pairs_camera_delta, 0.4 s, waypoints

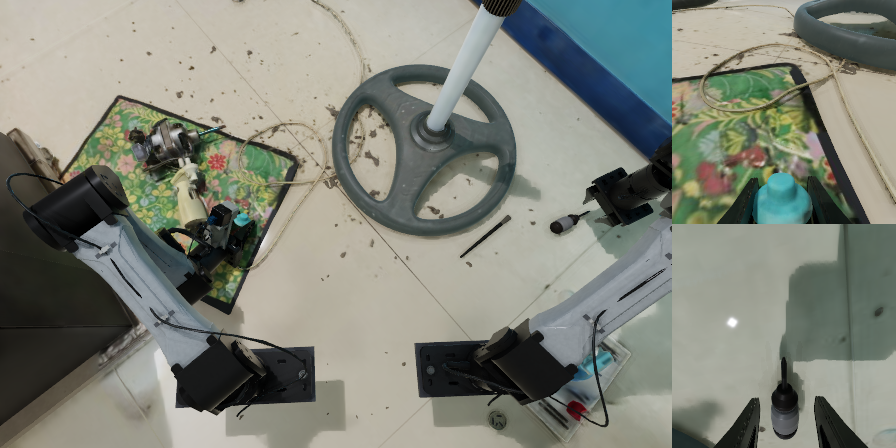R 541 -29 841, -2 28 96, 43 87 -25, 40. L -198 -7 863, 50 -63 60, 84 52 -16, 37. Camera 846, 1 -27 -96

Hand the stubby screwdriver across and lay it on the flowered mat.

R: position x=+1 y=+11 z=+45 rotation rx=+0.1 ry=-0.6 rz=-0.4 grip=-1 | L: position x=+0 y=+0 z=+0 grip=-7
